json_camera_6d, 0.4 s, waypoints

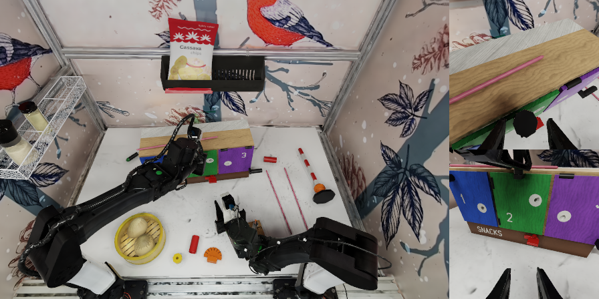R -13 183 801, -40 -59 70, 92 -30 27, 26. L -88 17 815, 27 -29 92, 94 26 -20, 41. Camera 883, 2 -63 -77
{"right": {"position": [-0.013, 0.183, 0.801], "rotation": [-0.054, -0.750, -0.660, 0.916, -0.301, 0.267], "gripper": 0.026}, "left": {"position": [-0.088, 0.017, 0.815], "rotation": [0.184, -0.921, -0.343, 0.945, 0.262, -0.196], "gripper": 0.041}}

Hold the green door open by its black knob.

{"right": {"position": [-0.013, 0.183, 0.801], "rotation": [-0.052, -0.749, -0.660, 0.916, -0.300, 0.268], "gripper": 0.025}, "left": {"position": [-0.086, 0.007, 0.815], "rotation": [0.177, -0.913, -0.368, 0.945, 0.262, -0.196], "gripper": 0.042}}
